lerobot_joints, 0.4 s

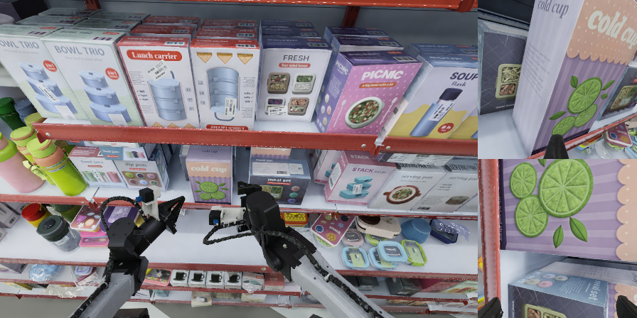R joints 38 65 48 -8 12 -75, 319 -27 447, 83 38 -40, 43 1 90, 89. L joints 5 58 15 45 37 -18, 315 153 426, 84 -54 3, -52 -80 30, 0. Camera -62 -31 1005, 70 2 -72, 4 -100 2
{"right_j1.pos": 37.7, "right_j2.pos": 64.9, "right_j3.pos": 48.3, "right_j4.pos": -7.8, "right_j5.pos": 11.8, "right_j6.pos": -74.6, "right_grip.pos": 95, "left_j1.pos": 4.5, "left_j2.pos": 58.2, "left_j3.pos": 15.0, "left_j4.pos": 44.9, "left_j5.pos": 36.9, "left_j6.pos": -18.4, "left_grip.pos": 0}

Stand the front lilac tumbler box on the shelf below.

{"right_j1.pos": 34.0, "right_j2.pos": 72.7, "right_j3.pos": 53.8, "right_j4.pos": -4.5, "right_j5.pos": 7.6, "right_j6.pos": -76.9, "right_grip.pos": 95, "left_j1.pos": 4.4, "left_j2.pos": 68.7, "left_j3.pos": 23.6, "left_j4.pos": 48.9, "left_j5.pos": 36.7, "left_j6.pos": -18.2, "left_grip.pos": 1}
